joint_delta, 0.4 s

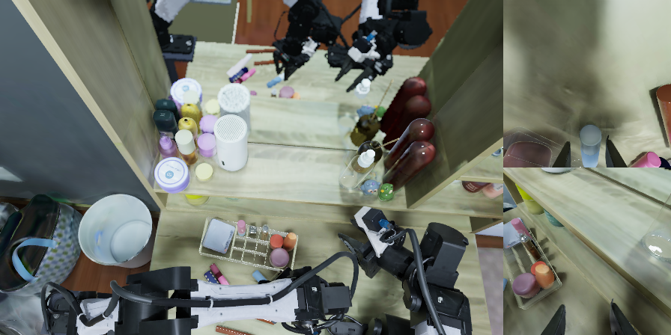R joints -11 38 24 -34 -47 -38, 210 -224 152, 59 63 -51, 73 -68 0, 37. L joints -82 130 99 -69 -11 50, 91 -76 24, 18 18 -97, -74 67 -2, 27. Camera 16 -23 896, 40 2 -92, 8 -100 1

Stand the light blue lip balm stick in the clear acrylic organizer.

R500500500498503500501 L499506493513503501499
